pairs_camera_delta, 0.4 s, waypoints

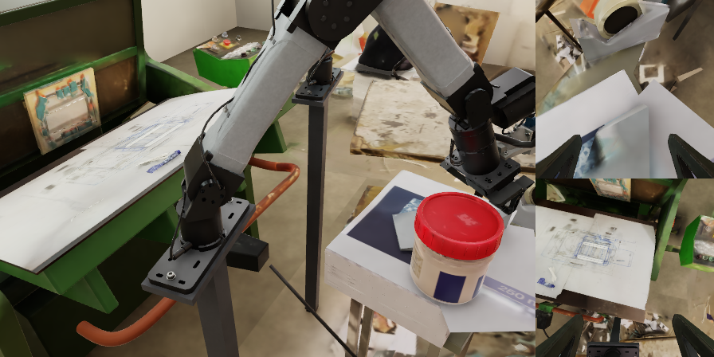R -120 -566 1059, -40 63 66, 35 -56 75, 92. L 391 26 754, 48 61 62, 36 51 -78, 92. Camera 559, -4 -82 -58

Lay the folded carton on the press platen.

R: position x=+0 y=+0 z=+0 | L: position x=-4 y=+41 z=+35 rotation rx=-0.9 ry=-3.4 rz=+3.0 grip=+1
